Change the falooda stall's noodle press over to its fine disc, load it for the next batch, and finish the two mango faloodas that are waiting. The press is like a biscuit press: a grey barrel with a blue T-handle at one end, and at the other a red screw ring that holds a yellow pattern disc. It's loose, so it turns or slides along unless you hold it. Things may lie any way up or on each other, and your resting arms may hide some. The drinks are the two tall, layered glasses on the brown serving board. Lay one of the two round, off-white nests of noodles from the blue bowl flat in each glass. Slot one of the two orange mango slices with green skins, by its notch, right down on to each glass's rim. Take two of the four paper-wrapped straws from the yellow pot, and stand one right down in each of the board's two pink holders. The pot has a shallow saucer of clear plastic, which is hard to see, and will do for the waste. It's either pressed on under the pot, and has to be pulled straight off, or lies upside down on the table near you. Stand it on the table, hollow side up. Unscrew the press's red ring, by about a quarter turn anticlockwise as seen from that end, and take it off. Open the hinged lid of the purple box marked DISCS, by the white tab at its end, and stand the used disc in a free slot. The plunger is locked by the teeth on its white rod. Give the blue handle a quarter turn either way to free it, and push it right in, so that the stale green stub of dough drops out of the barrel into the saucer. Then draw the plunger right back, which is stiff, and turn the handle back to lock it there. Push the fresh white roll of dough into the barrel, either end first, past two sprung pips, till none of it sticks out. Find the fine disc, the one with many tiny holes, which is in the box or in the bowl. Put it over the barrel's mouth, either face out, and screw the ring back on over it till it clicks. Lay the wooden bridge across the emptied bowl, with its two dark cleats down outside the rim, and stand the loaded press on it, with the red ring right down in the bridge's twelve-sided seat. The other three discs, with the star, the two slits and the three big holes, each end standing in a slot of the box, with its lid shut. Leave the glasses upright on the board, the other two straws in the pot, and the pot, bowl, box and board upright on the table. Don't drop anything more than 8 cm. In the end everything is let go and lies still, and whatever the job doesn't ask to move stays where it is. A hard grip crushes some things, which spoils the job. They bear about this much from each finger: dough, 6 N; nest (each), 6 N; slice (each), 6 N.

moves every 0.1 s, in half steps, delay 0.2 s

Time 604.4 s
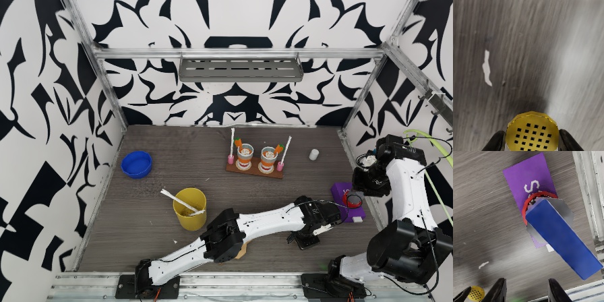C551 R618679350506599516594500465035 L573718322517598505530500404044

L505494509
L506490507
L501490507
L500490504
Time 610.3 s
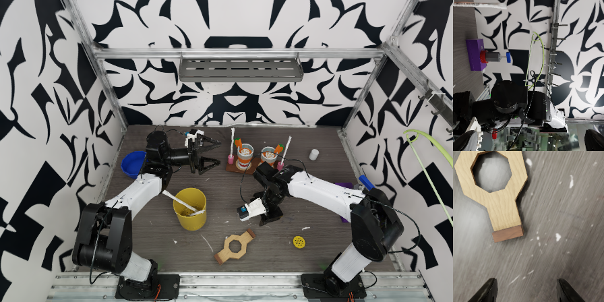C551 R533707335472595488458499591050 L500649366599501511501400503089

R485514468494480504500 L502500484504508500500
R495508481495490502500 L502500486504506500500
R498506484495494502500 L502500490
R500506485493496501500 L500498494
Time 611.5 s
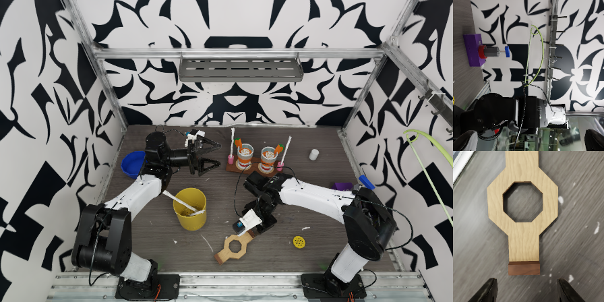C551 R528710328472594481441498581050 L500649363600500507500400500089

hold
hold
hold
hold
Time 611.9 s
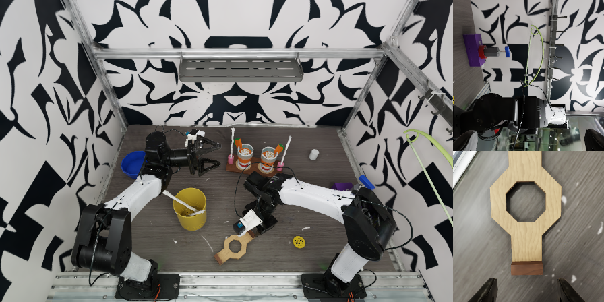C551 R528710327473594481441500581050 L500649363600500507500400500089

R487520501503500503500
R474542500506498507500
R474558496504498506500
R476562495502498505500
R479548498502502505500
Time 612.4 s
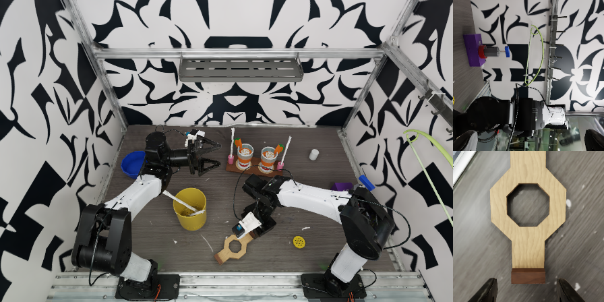C551 R527713326473594480439500579050 L500649363600500507500400500089

R482538497501502503500
R485520500
R487510506
R493502508502504505500
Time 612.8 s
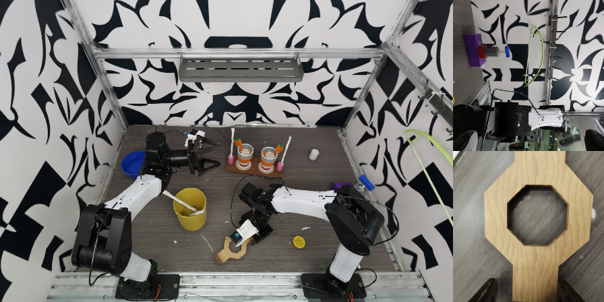C551 R526722323475594478438501578050 L500649363600500507500400500089

R493502506
R496502505
R496500505
R496500505
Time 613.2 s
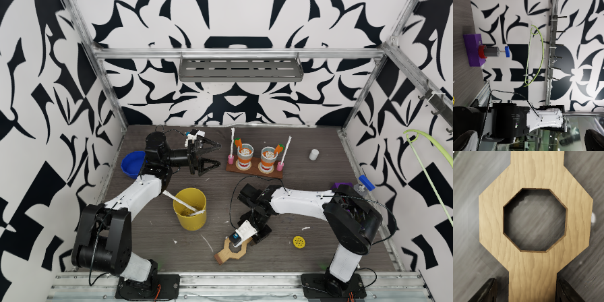C551 R525722324474594479438501578050 L500649363600500507500400500089

R497498503
R499498502
hold
hold
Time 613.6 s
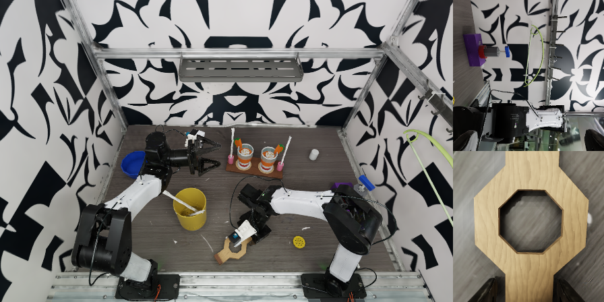C551 R525723324473594479438500579050 L500649363600500507500400500089

hold
hold
R500498500500500500469
R500498500500500500469
R500498500500500500484
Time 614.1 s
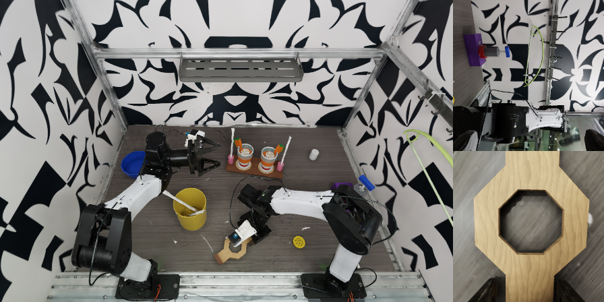C551 R525723324473594479439500579043 L500649363600500507500400501089

R500498500500500500485
R500498500500500500485
R500498500500500500485
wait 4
R507486494497500497490
R516476487495500491490
R488448502502498505490
R457424521511496522490
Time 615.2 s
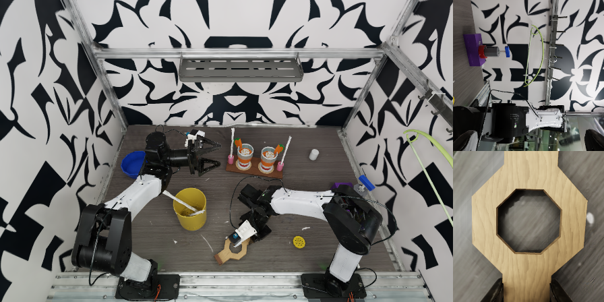C551 R525723323474594478439501579036 L500649363600500507500400501089

R449402557522502548490
R458394578530506564490
R475386589539508574490
R484384593547508577490
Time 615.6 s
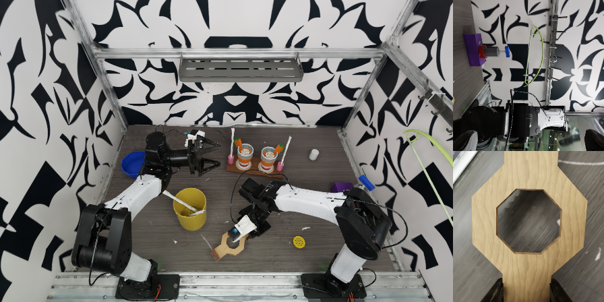C551 R522712326463591483440491579036 L500649363600500507500400501089

R489376586554502576490
R494364584563498575490
R507352574571496570490 L500502500
R517346565576496567490 L502504501
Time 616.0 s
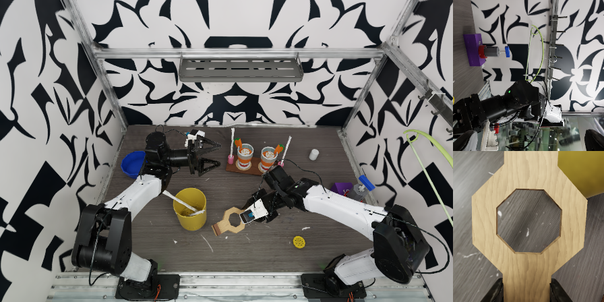C551 R523696339434575504456456578036 L500649363600500507500400501089

R529342546583494561490 L529504477497510501500
R538342535588494555490 L555504455497522501500
R546350519589496547490 L582502425497534501500
R552356506590496538490 L592498412499538502500
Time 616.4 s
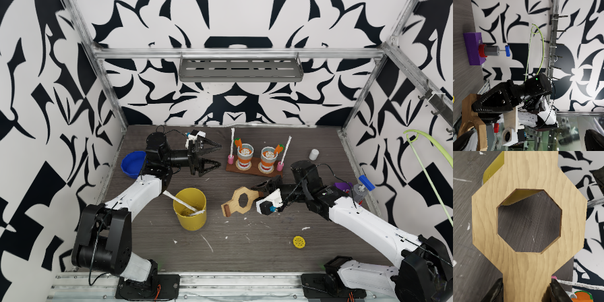C551 R529677347415546526477422559036 L502649362600501504501400502089

R550376494583498529490 L579496416499534502500
R546392486577500522490 L565494425502530501500
R536418484563502515490 L544488444504522500500
R533438487552504510490 L533484455507516499500
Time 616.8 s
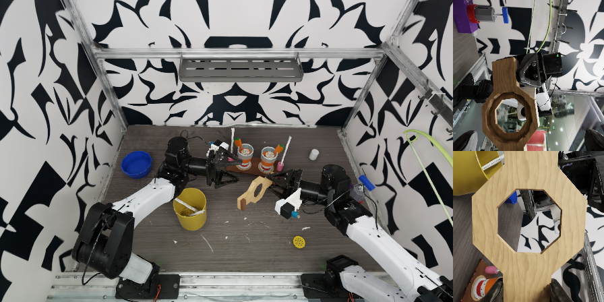C551 R538659347409516539494404526036 L517651348599502484503400505089

R520456497536504506490 L519482475508510497500
R511470504525502503490 L509480489510506497500
R505478509518502503490 L503480499510502496500
R504482510514504502490 L503480499510502496500
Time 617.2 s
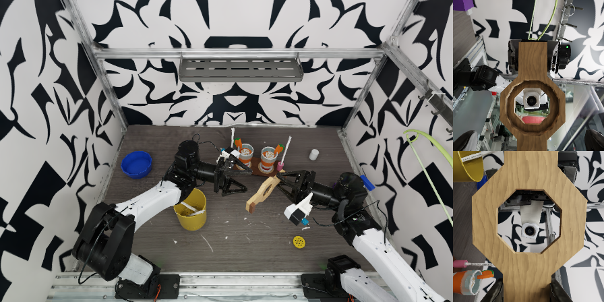C551 R543652344409504541499400506036 L522651341597503475504400507089

R504484512512506503490 L503480499510502496500
R504486512512506503490 L503480499510502496500
R504490512510506502490 L503482499509502495500
R504492510506504500490 L501488498506502496500
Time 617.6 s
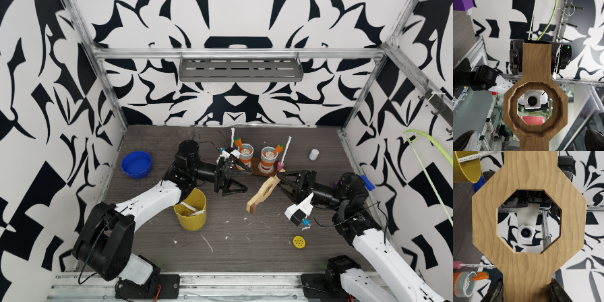C551 R543651344408502540499400503036 L522651341597503475504400506089

R503494508 L501492498
R504496506 L501496498
R501496503
hold
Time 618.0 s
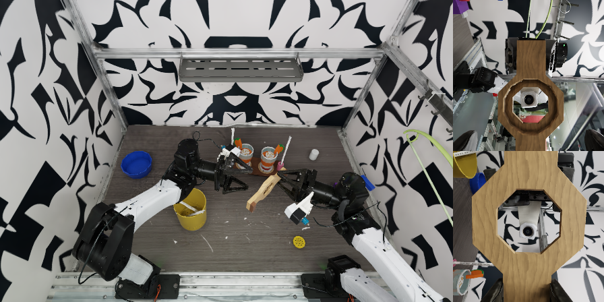C551 R543650345409500541500400500036 L522649341597502475502400502089

hold
hold
hold
hold
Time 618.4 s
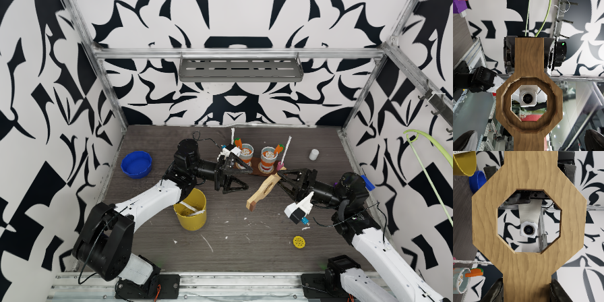C551 R543650345409500542500400500036 L522649341597501474502400502089

L523502490500496500500
L545502479503492497500
L557502477503492497500
L553502487503490497500
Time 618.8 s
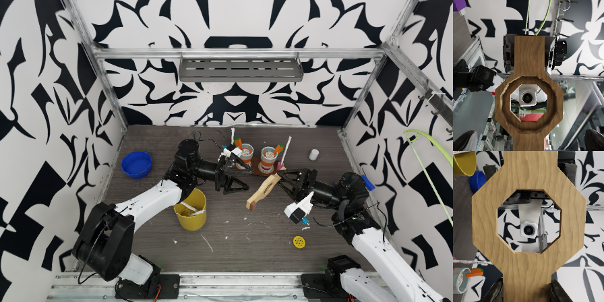C551 R543650345409500542500400500036 L524649339596501473502400502089

L544504498503490499500
L540506501502492501500
L533506503
R497504497 L528506500
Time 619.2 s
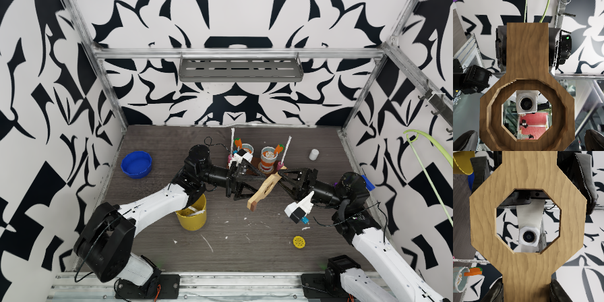C551 R544649346410500543500400499036 L531648335596500473501400501089

R495504496 L524508499
R493504495 L522506498
R493504495 L522506498
R493504495 L522506498
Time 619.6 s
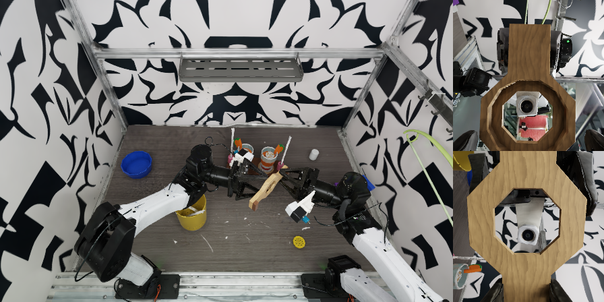C551 R544649346410500544500400499036 L532648335597501474502400502089

R493504495 L522506498
R493504495 L522506498
R493504495 L500506500503502499500
R493502495 L480506501503504499500
R493502495 L478506500503506499500
R493504495 L470508505
R497504497 L464510509502500501500
R498504499 L462512513
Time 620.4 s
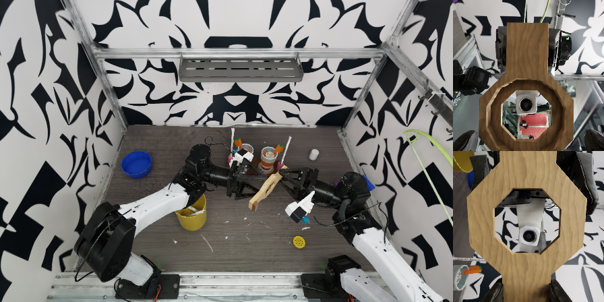C551 R544649346410500543500400499036 L531648335596500472501400501089

L464514509
L473514504
L475516503497498503500
L476514506
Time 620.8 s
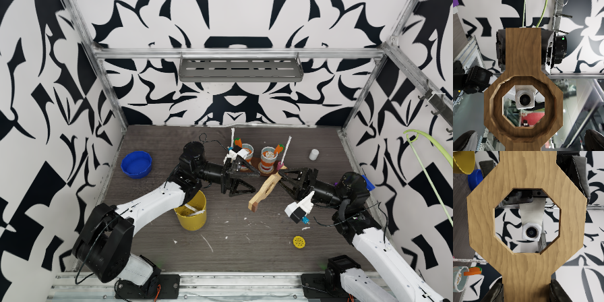C551 R544649346409500543500400499036 L527647337596500473500400500089

L475514507497496501500
L475514509497494501500
L479516504
L484512502
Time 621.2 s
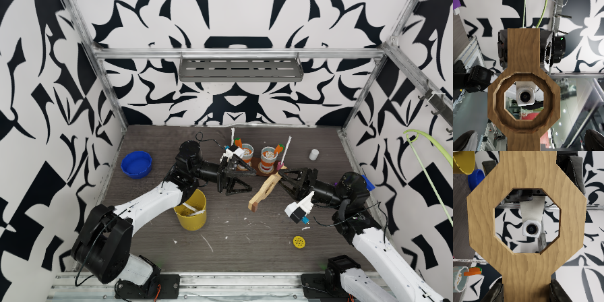C551 R544649346409500542500400499036 L524647338596500473500400500089

L489510500
L491512501
L490512503
L490512503
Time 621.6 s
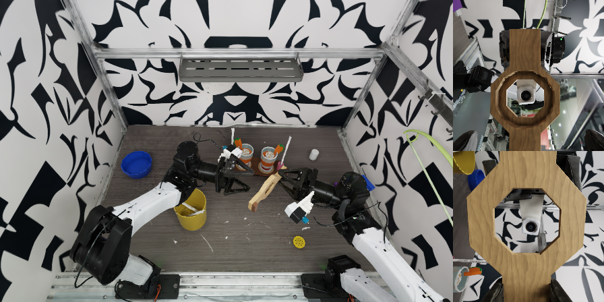C551 R543649346409500542500400499036 L523647338597500474500400500089

L493512501
L496506500
hold
hold
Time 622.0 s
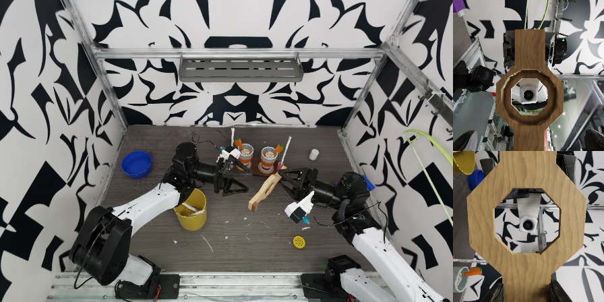C551 R543649346409500542500400499036 L522649338597500475501400501089

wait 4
L520500497499494497500
L538498496500490494500
L547500491499490493500
L549498490498492495500
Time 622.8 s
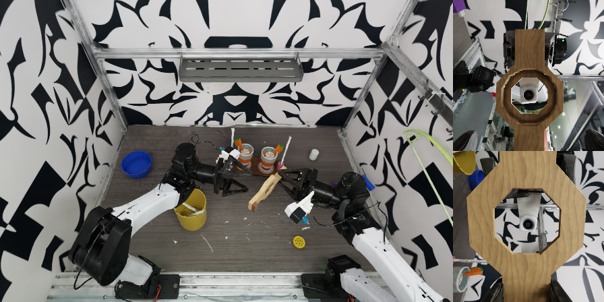C551 R544650346409500542500400500036 L522649338597500476500400501089

L544500498497492497500
L541504506498492499500
L540506508498494499500
L540506508498494499500
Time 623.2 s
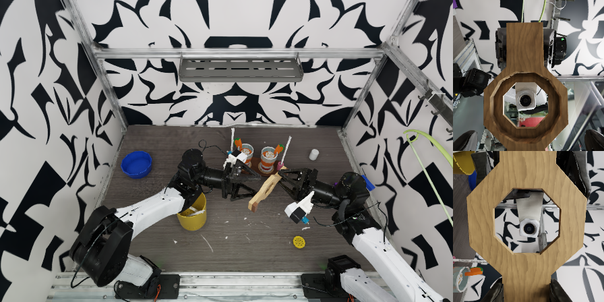C551 R544650346409500542500400500036 L528648335597498477498400500089

L540502508
L539494505501498498500
L531492508
L524494510
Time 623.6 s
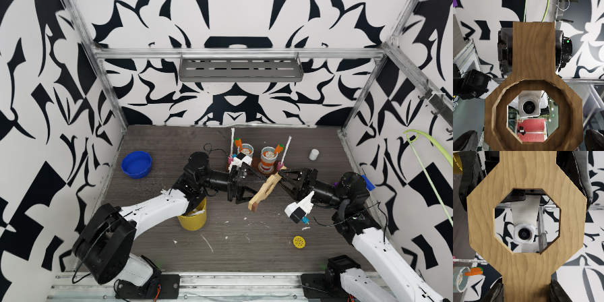C551 R544650346409500542500400500036 L532650333597498477499400502089

L517496511
L515496510
L515496510
L516496509
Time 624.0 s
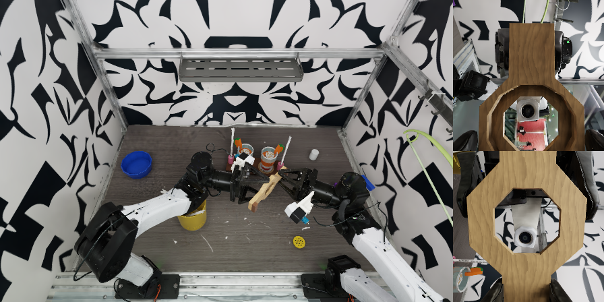C551 R544650346409500542500400500036 L534649333597498477498400502089

L512496507
L507496503
L503496503
hold
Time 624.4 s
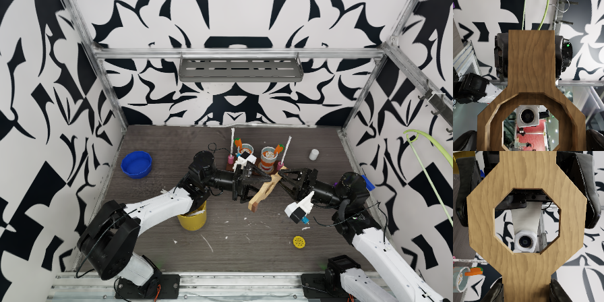C551 R544650346409500542500400500036 L535649334597498478498400502089

hold
hold
hold
L501500498502500501483
L501500498502500501483
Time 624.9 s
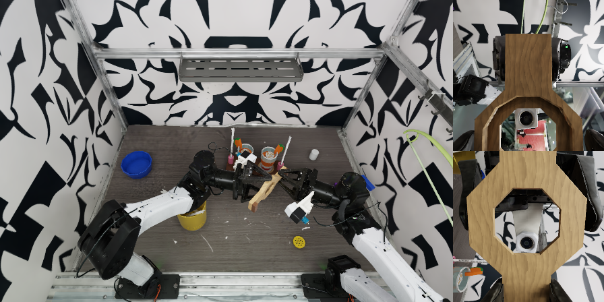C551 R544650346409500542500400500036 L536649335598497478498400502089

L500498500503500499490
L499498497503500499492
L499498497503500499492
L500498500503500499492
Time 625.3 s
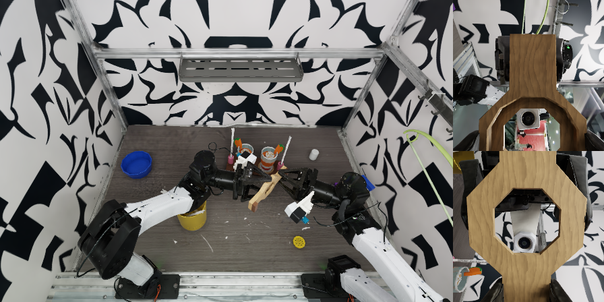C551 R544649346410500543500400499036 L536649335598498478498400502080

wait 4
R500502500500500500517
R500502500498500499517
R500502500500500500513
hold
hold
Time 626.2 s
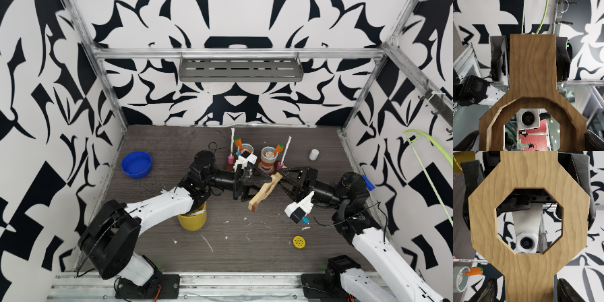C551 R544650346410500543500400500051 L536649334598498478498400500080

hold
R497500492500496500500
R493504484498490499500
R510502476498490499500
R530502469498490499500
R548500467500494500500 L500506504497498503490
R557498471502498501500 L501512507498496506490
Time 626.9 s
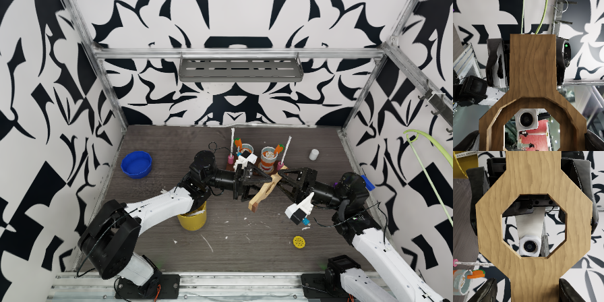C551 R544650344409501541499400501051 L536649334598498478498400500080

R546502476500500500500 L497502540506484507490
R536502480498500499500 L491494572512472507490
R517504485 L477474611526458506490
R506504490496496500500 L464468638533448509490
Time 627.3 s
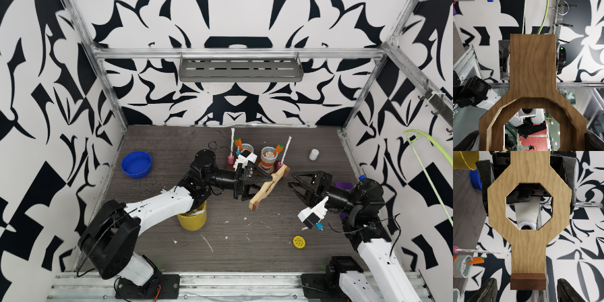C551 R553649342410499544500400497051 L536648337598499481498400499080

R501506492496494500500 L450490650535444516490
R502504494496496500500 L441520651532444522490
R501504496 L430558647524446531490
R503504499 L423576644520448536490
